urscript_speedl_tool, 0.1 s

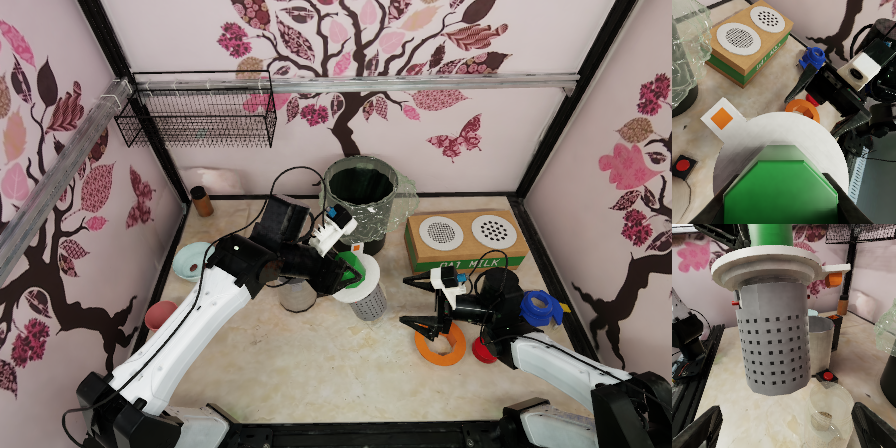R 145 690 372, -97 9 20, 21 6 98, 91. L 16 591 386, 75 62 25, 52 -30 -80, 56. Camera 905, -1 76 65, 100 1 0

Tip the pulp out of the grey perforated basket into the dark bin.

speedl(in_tool([0.017, -0.009, 0.014, 0.07, 0.12, -0.04]), a=5) # right
rq_move(0) # right
speedl(in_tool([0.000, 0.004, -0.002, 0.00, 0.00, 0.00]), a=5) # left
rq_move(213) # left
